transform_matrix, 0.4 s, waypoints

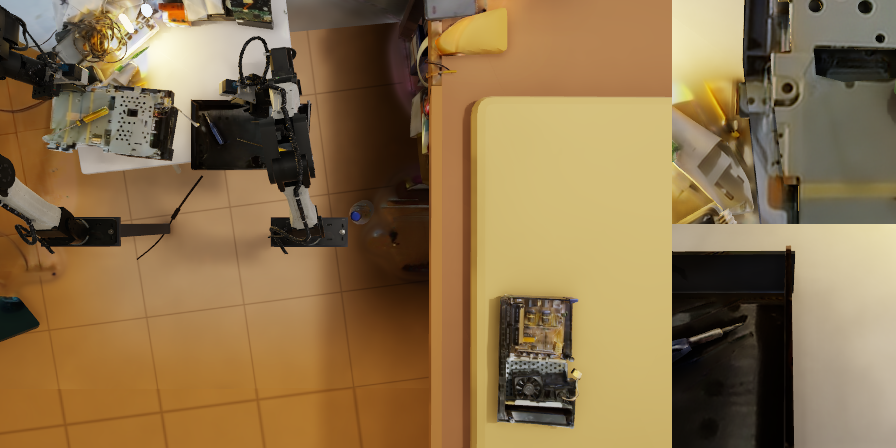R 348 -116 34, -1 84 -54, 100 0 -2, 3. L 347 234 151, -9 -52 -85, -100 7 7, 7. Camera 24 -369 1300, 0 -1 -100, 0 -100 1
right matrix: 0.013 1.000 -0.009 0.348 0.536 0.000 0.844 -0.116 0.844 -0.016 -0.536 0.034; gripper: 0.003
left matrix: -0.026 -0.995 -0.093 0.347 -0.850 0.071 -0.522 0.234 0.526 0.066 -0.848 0.151; gripper: 0.007

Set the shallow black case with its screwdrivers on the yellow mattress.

right matrix: 0.013 1.000 -0.009 0.348 0.535 0.000 0.845 -0.116 0.845 -0.016 -0.535 0.034; gripper: 0.000
left matrix: -0.023 -0.995 -0.099 0.348 -0.841 0.073 -0.536 0.232 0.541 0.071 -0.838 0.150; gripper: 0.000
